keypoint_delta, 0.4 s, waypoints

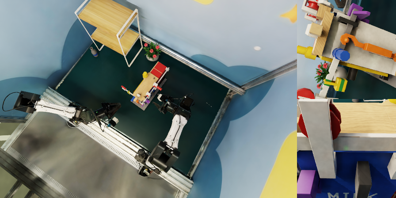R 59 839 177, -77 34 54, 57 0 82, 57. L -183 845 138, 88 15 44, 5 91 -41, 17. Camera 1007, 1 98 21, 100 -1 0

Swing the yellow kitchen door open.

R534495487481499476524498532 L479508551521488426529494417
